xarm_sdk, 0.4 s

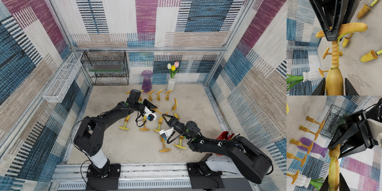R 275 -74 193, 71 70 -2, -28 31 91, 12. L 327 -18 192, 14 -86 -48, -41 39 -82, 29. Camera -113 60 883, 63 0 -78, -1 -100 -1
right.set_servo_cartesian([274.5, -73.6, 193.3, 91.4, 25.0, 135.4])
right.set_gripper_position(113)
left.set_servo_cartesian([327.0, -17.8, 192.4, -120.4, -17.6, -160.6])
left.set_gripper_position(269)

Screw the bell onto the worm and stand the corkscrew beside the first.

right.set_servo_cartesian([274.6, -73.7, 193.6, 91.3, 5.2, 135.3])
right.set_gripper_position(0)
left.set_servo_cartesian([316.3, -28.0, 192.4, -120.4, -17.5, -162.6])
left.set_gripper_position(0)
